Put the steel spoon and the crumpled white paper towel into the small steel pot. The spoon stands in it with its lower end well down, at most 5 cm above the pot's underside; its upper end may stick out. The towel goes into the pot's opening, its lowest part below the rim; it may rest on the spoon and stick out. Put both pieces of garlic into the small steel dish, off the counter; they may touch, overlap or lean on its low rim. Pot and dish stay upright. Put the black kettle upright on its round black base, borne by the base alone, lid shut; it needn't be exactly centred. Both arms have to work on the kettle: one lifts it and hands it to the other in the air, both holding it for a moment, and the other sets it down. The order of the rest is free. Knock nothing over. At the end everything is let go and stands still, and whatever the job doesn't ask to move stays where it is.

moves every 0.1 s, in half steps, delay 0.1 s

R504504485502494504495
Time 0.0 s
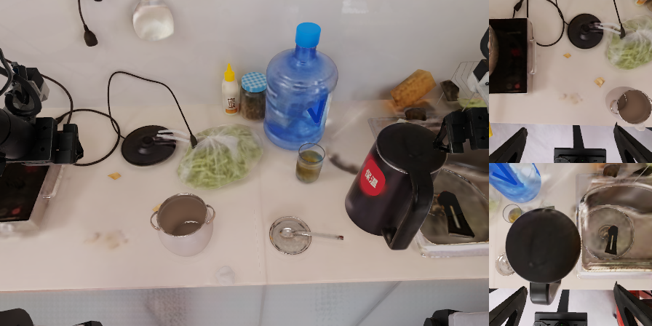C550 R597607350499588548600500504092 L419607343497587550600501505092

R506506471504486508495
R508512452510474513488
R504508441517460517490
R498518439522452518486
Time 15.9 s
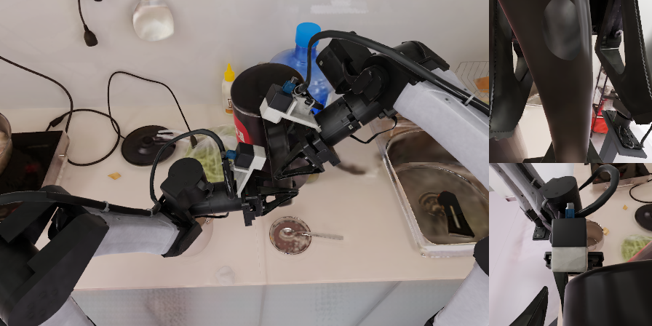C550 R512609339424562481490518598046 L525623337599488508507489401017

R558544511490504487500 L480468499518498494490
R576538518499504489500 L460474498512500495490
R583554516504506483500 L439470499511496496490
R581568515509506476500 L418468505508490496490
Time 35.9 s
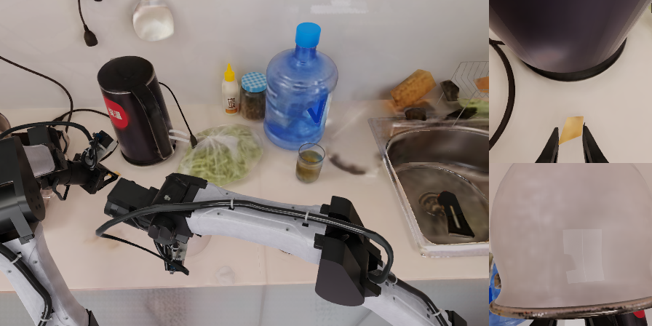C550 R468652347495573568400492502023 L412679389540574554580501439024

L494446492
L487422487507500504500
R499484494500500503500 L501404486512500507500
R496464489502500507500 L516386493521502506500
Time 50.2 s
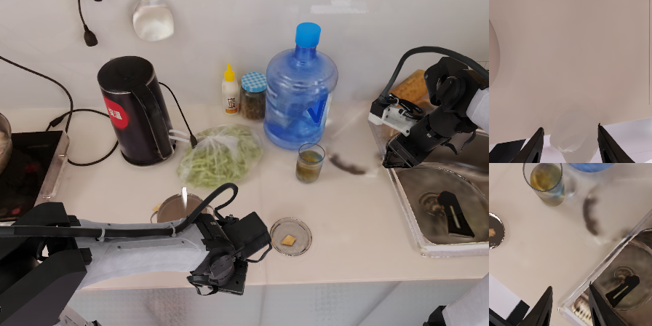C550 R580640369478594526572498570037 L489680316503598517598501480056

L505498504501502498494
L503498503501500498488
L503498503501500498488
L502498501501500498488
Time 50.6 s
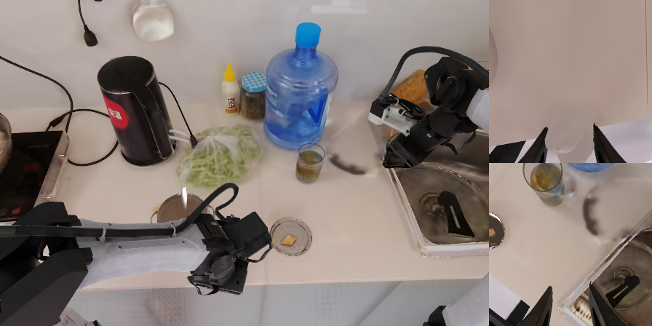C550 R580640369478594526572498570037 L490680316503598518598500479040

L502498501500500500488
L500498500500500500488
L502498501500500500494
L502498501500500500494
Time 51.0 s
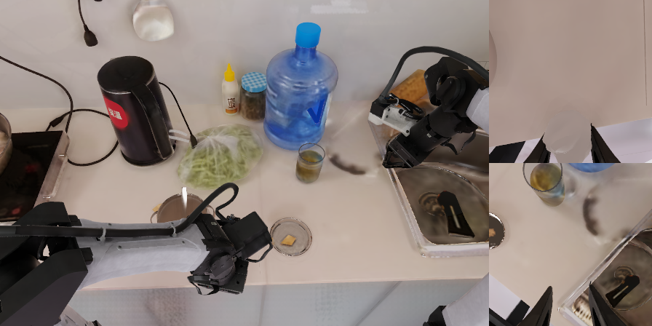C550 R580640369478594526572498570037 L490680316504598518598500479038

L509482505503500497494
L516466508505500494504
L515440510505498491500
L514420509505498491500
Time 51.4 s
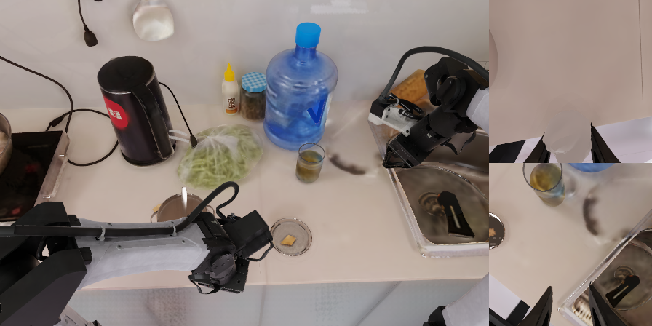C550 R580640369478594526572498570037 L490679316503598518598500479038

L504396514502494491500
L498384519499492492500
L488382527499490492500
L483384527498492490500
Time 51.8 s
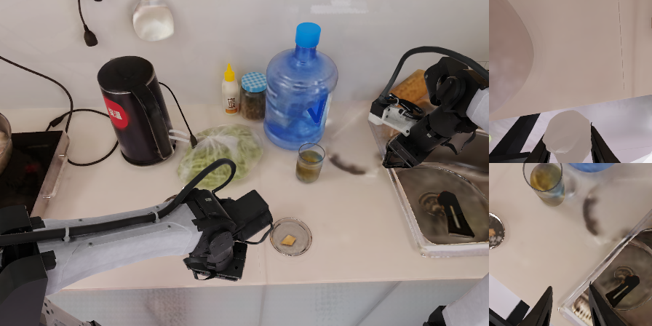C550 R580640369478594526572498570037 L488665317501599516598502483038

L477392531498492490500
L475400534496494492500
L472414537496496492500
L473428540496496492500
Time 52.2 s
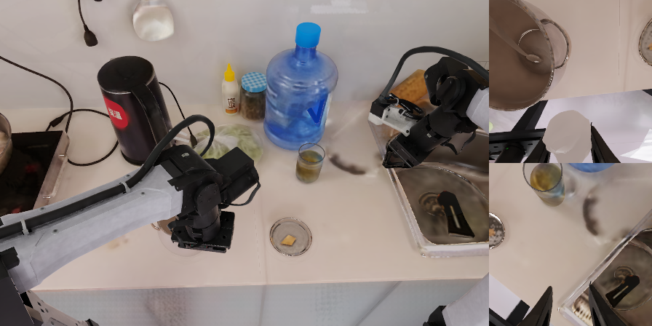C550 R580640369478594526572498570037 L482649323499599512599502489038

L469448544492498494500
L465464549491498495500
L463482552490498497500
L465490549490500497500
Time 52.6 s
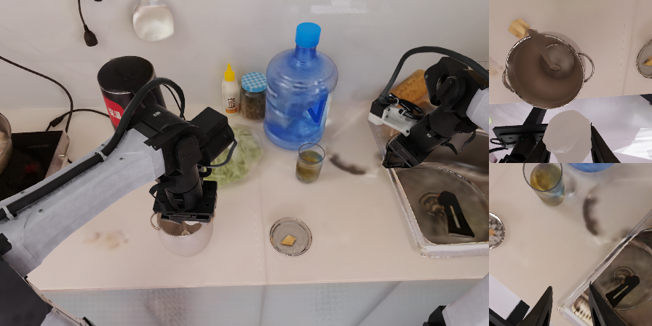C550 R580640369478594526572498570037 L475641331500600509600501495038

L478492533493502496500
L487504525493502496500
L489512520493502496500
L489516520493500496500
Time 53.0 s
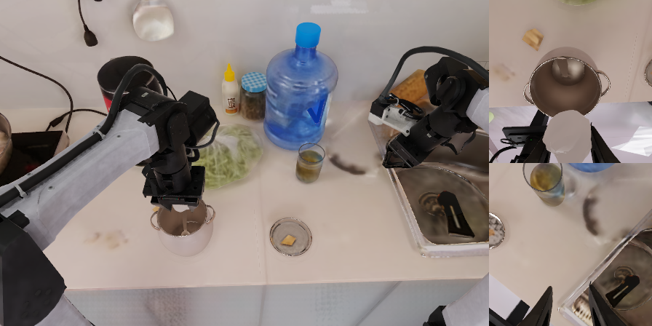C550 R580640369478594526572498570037 L469642338499600504600502497038

L492514516493498496500
L498514509
L503514505
L506516502
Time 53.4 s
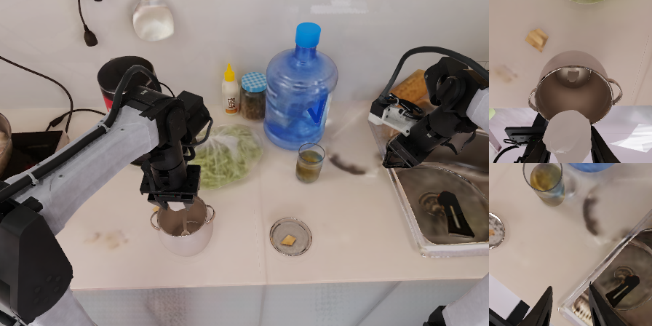C550 R580640369478594526572498570037 L468644340499600503600501497038

L503522497
L499526494
L498526493
L499520492
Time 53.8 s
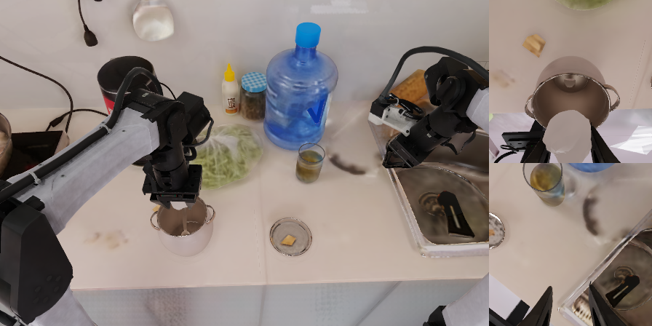C550 R580640369478594526572498570037 L468645341499600504600501497038

L499516489
L499514492
L499512492
L499512492
L499512492
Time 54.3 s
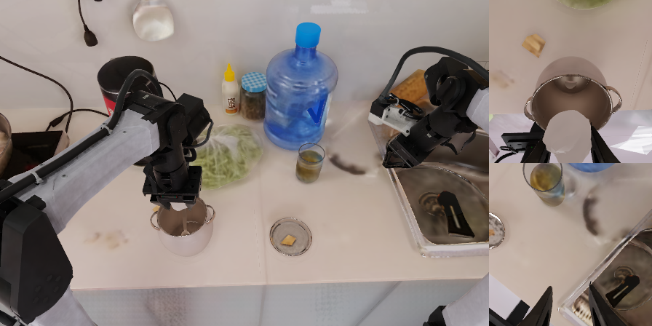C550 R580640369478594526572498570037 L468646341499600503600501497038

L501510493
L501506496
hold
hold
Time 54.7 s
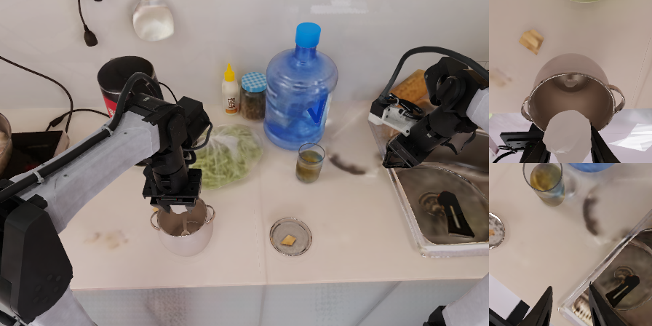C550 R580640369478594526572498570037 L468648340500600501600500497038

hold
hold
L498516499
L498530496
L498542493
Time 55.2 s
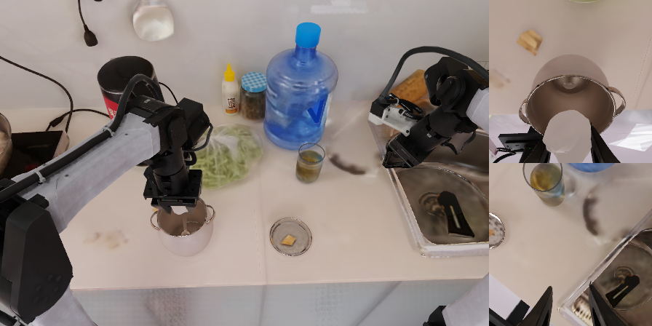C550 R580640369478594526572498570037 L468650340500600501600500498038

L498546493
L498546496
L498544496
L500536497
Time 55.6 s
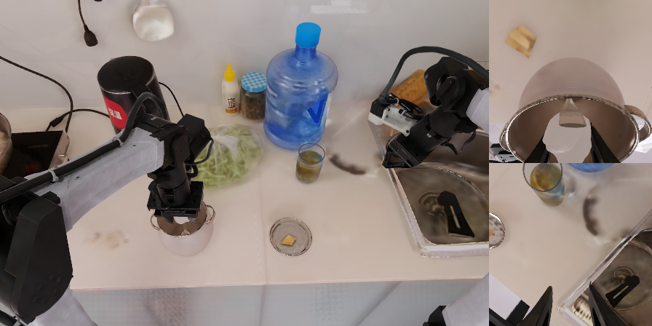C550 R580640369478594526572498570037 L468658340500600501600500498038

L498532496
L500520497
L500508500
hold
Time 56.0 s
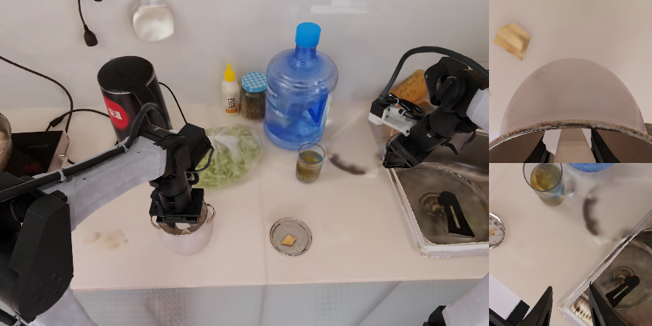C550 R580640369478594526572498570037 L468663340501600501600499498038

hold
L500504497500500503514
L498504499500500503509
L498504496
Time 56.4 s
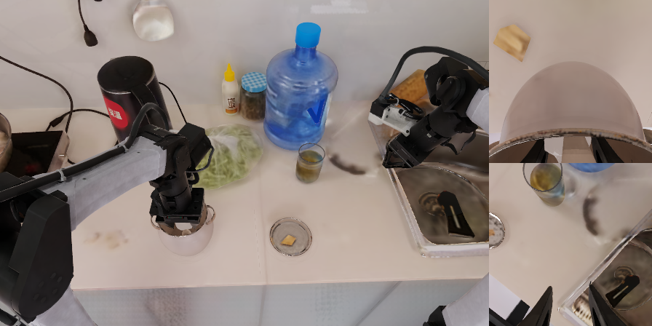C550 R580640369478594526572498570037 L468663340501600502600499498045

hold
hold
hold
hold
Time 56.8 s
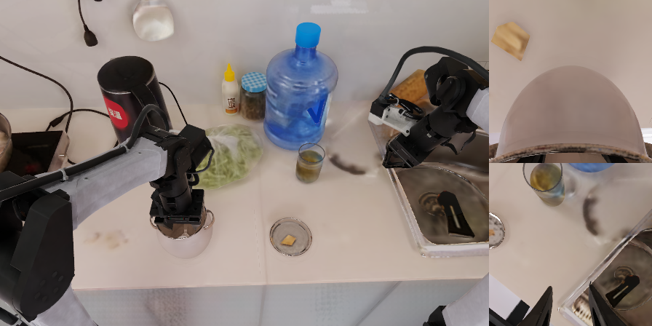C550 R580640369478594526572498570037 L468664339500600501600500498047

L502478504504500498500
L504460511508500496500
L506436515509500495500
L511410522512500495500
L511396527516500493500
L507392526516500493500
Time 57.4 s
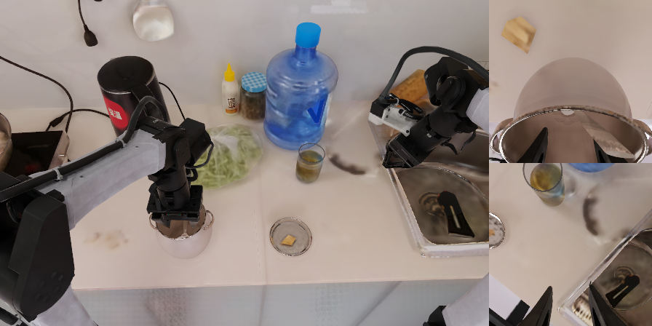C550 R580640369478594526572498570037 L467657339499600498600501498047

L493406525516488493500
L481416526518476491500
L455432530515464491506
L439438533515458491506
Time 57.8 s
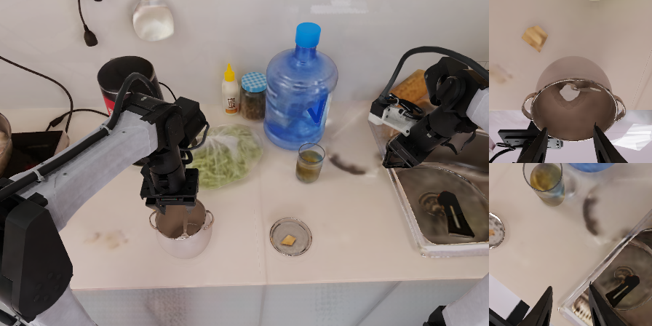C550 R580640369478594526572498570037 L465647340500600500600500504048

L433450538515458491506
L431460540514458493500
L438474545514458493506
L443488551512458495500
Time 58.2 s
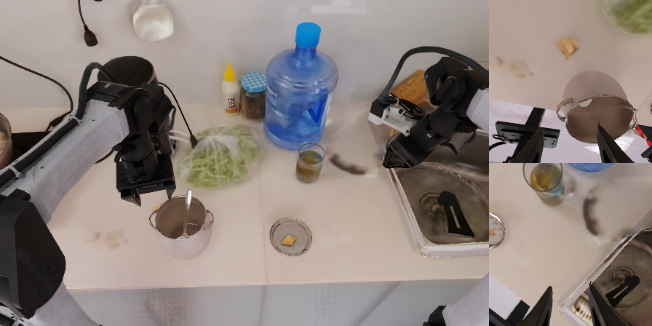C550 R580640369478594526572498570037 L453644345500600501596499528056

L457510553511460496505
L468528561510462498500
L481546554504464498500
L486558545500462500500
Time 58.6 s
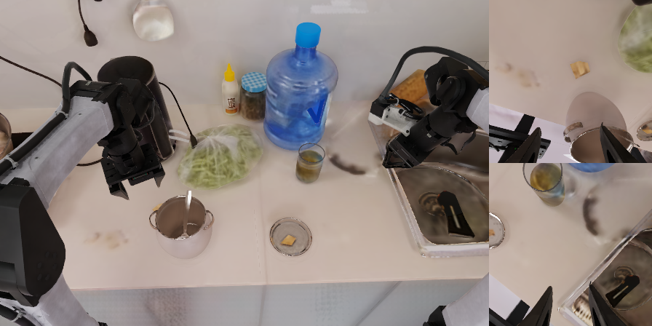C550 R580640369478594526572498570037 L446648353501600506588497546062

L494566536500462503500
L497564529499464504500
L496546517498472506500
L503538513501478506500
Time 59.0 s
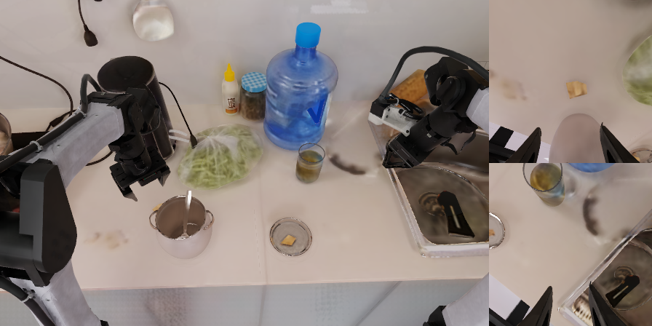C550 R580640369478594526572498570037 L446658359499600506579497561062

L505532512502482507500
L508532509502484507500
L508528506501488506500
L505522504501490506500
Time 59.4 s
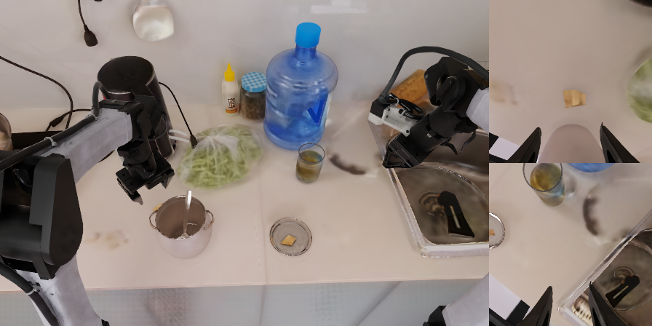C550 R580640369478594526572498570037 L447664361497600506573498568062

L505518504502492504500
L506518505503494505500
L506520505501494506500
L506520505501494506500
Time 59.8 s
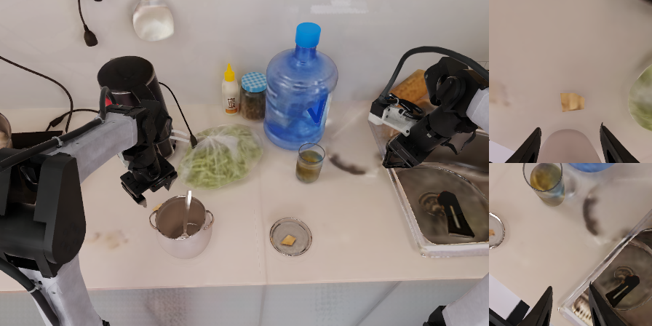C550 R580640369478594526572498570037 L448666361495600506570499571062

L503518505501494506500
L502512504
L500506503
L499504504
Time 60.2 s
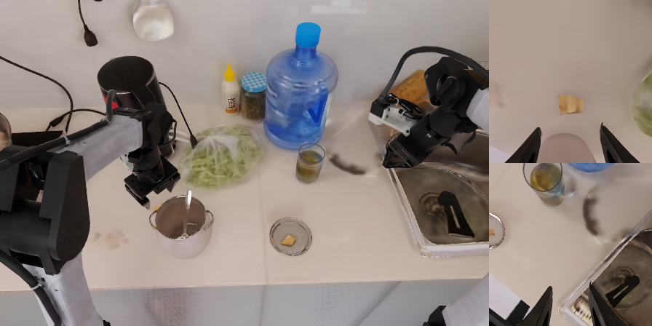C550 R580640369478594526572498570037 L449668362494600506568500573062

L499504504
L500504503
L500504503
hold
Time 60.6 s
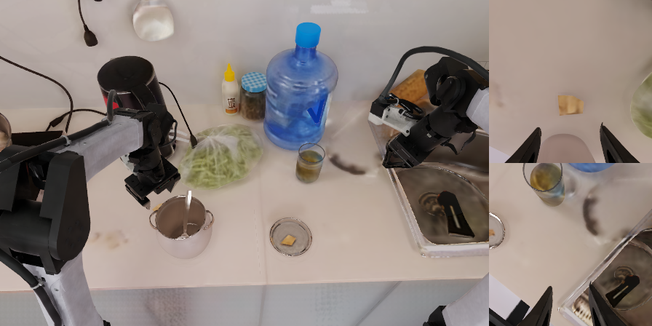C550 R580640369478594526572498570037 L449669362493600506568500573062

hold
hold
hold
hold
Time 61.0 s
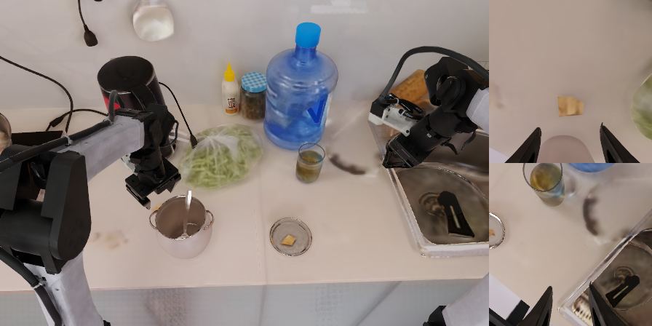C550 R580640369478594526572498570037 L449669362492599506568501573062

hold
L499520502
L500540503
L497554500
L497556497
L497544497
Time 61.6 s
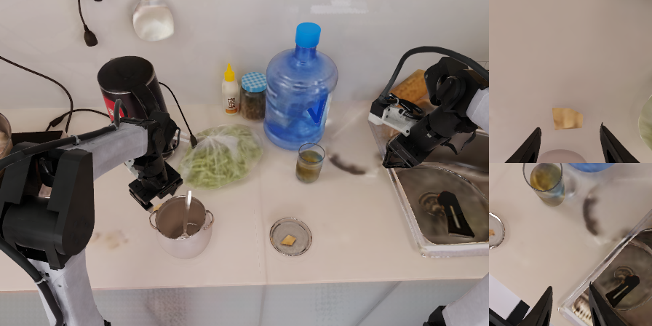C550 R580640369478594526572498570037 L449676363492599507568500573062

L496534499
L496518499500500500494
L496510499498502499494
L495510496497502500491
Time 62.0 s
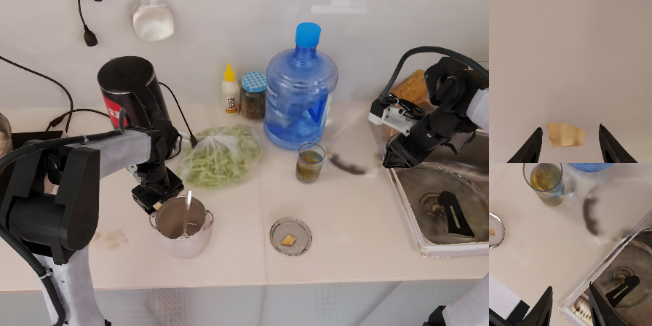C550 R580640369478594526572498570037 L449680363493599508568499573056

L495508493497502500493
L496508492
L495508491
L495508491
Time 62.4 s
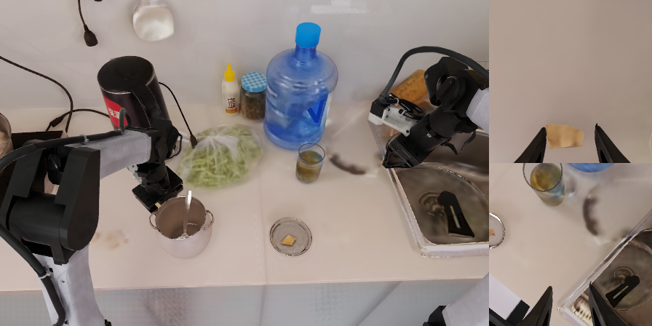C550 R580640369478594526572498570037 L449680364493599509568498573050

L495508491
L498508490494500501494
L498508490494500501494
L496508492497500500488
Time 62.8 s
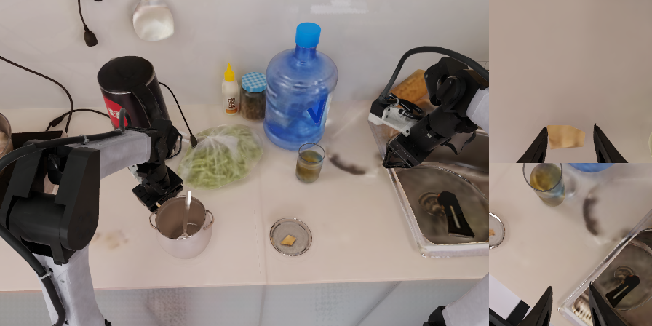C550 R580640369478594526572498570037 L449680364493599509569498572046

L496508492497500500488
L495508491496500502488
L495506491496500502488
L496506492496500502494
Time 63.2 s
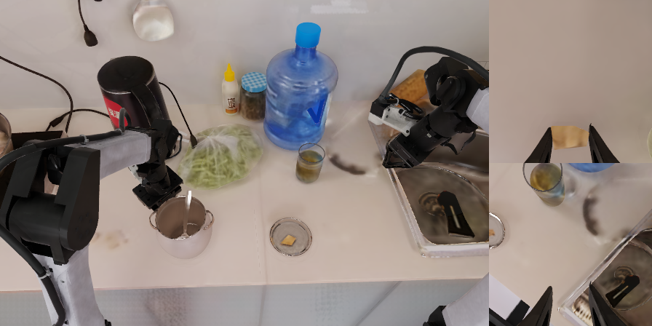C550 R580640369478594526572498570037 L449680364494599510569497572037

L496506492496500502494
L497488497499500502494
L499468504503500500504
L501442508506502499500
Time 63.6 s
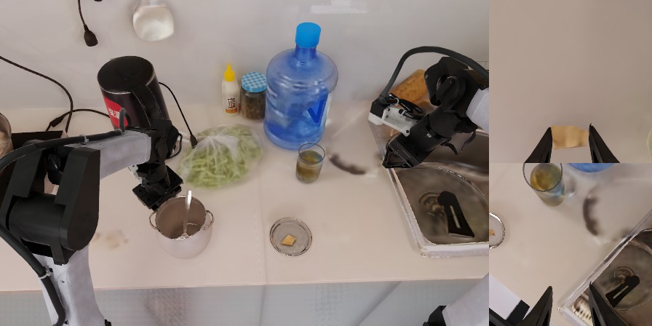C550 R580640369478594526572498570037 L449680363493599508569499572037

L502416517513504497500
L505386532525510495500
L506356549538516492500
L508368553538514492500
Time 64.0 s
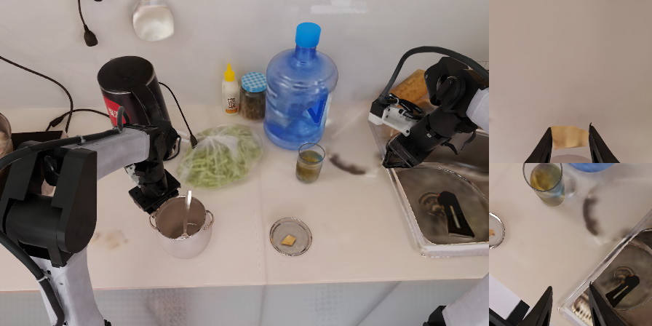C550 R580640369478594526572498570037 L448675359492600504572503569037

L518362548541520495500
L525358536539526496500
L542352537541530500500
L559348545543534501500
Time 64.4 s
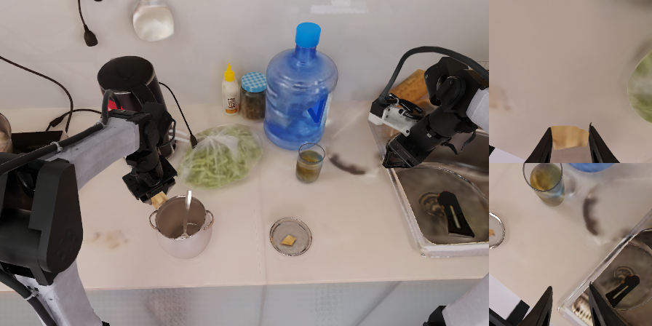C550 R580640369478594526572498570037 L449664361494599513578497562037

L570368550539534503500
L573388552532534503500
L579408549526532503500
L585430544519532502500
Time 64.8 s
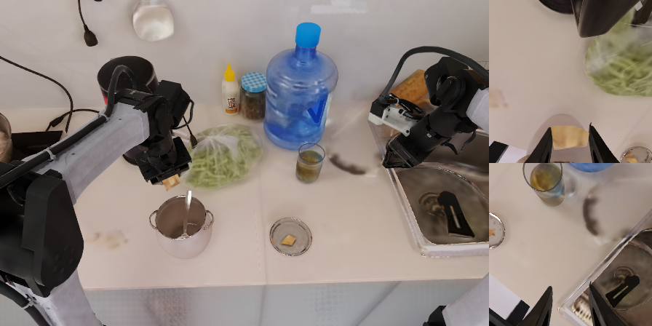C550 R580640369478594526572498570037 L460650365494597524589494546037

L590452532512530502500
L592460524510530500500
L594462515510528500500
L595464508510528498500
